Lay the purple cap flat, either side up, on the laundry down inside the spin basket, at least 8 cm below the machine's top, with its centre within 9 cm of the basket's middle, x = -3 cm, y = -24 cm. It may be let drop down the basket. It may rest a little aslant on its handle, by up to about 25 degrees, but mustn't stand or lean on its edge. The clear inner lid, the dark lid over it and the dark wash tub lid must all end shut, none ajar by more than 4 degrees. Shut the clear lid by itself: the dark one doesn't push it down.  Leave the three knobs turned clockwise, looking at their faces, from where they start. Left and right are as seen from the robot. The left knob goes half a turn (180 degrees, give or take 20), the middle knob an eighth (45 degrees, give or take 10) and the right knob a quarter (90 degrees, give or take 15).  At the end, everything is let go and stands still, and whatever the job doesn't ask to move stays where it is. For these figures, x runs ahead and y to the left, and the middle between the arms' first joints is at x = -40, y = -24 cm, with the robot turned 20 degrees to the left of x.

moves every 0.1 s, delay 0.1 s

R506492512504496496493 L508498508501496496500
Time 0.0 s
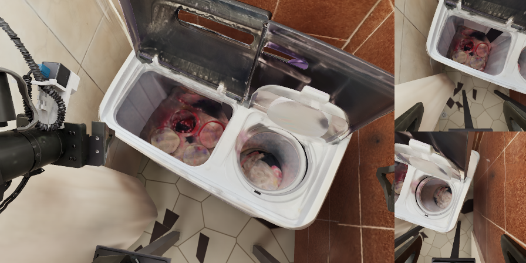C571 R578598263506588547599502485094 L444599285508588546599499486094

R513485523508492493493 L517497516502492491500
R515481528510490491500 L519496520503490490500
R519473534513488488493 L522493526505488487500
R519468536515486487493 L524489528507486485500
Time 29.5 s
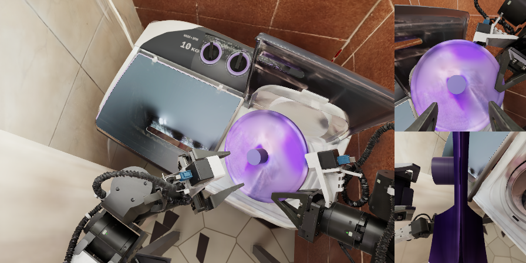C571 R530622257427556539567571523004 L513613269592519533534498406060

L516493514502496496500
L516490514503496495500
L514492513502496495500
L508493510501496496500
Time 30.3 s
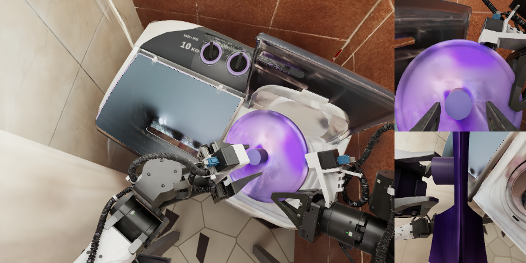C571 R530622257427556539567571523004 L521615274593519533534497406053

L508496509501496497500
L507495507501496497500
L505494506501496497500
L502493506501496497500
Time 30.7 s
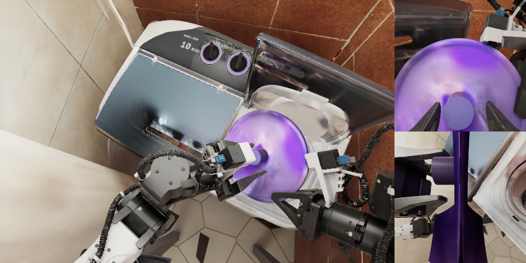C571 R530622257427556539567571523004 L524616275593519533534497406053

L500494506501497497500
L500495505501497497500
L500495505500497498500
L500496504500497498500
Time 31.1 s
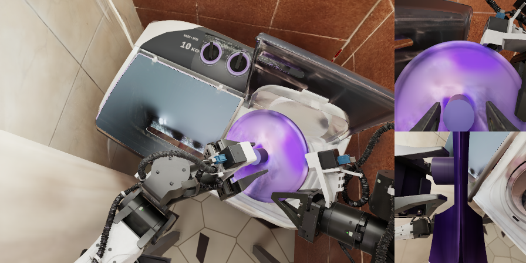C571 R530622258427556539567571523004 L524615275593518533534497406053

L500498503
hold
hold
hold
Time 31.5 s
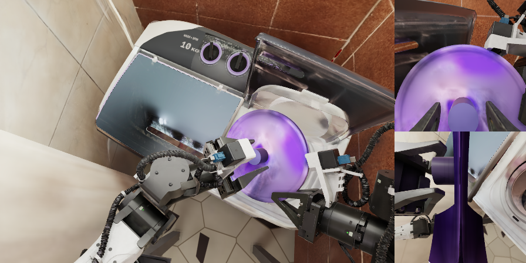C571 R530622257427556539567571523004 L524614276592516536537497407053

hold
hold
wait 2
L500501499500500501460
L500501499500500501460
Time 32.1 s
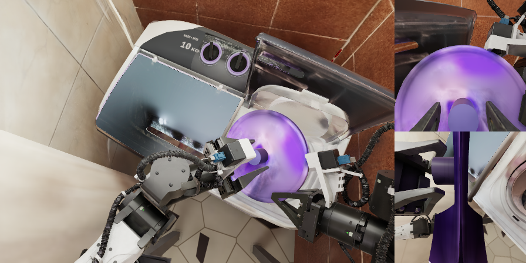C571 R530622257427556539567571523004 L524614276592516536537497407044

L500501500500500501466
L500501499500501500476
L500501499500501500476
L500501499500501500477
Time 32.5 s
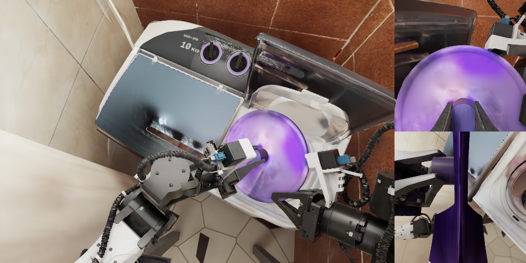C571 R530622257427556539567571523004 L524614276592516536537497407025

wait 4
R500500500501499500528
R500500500501499500528
R500500500501499500519
hold
hold
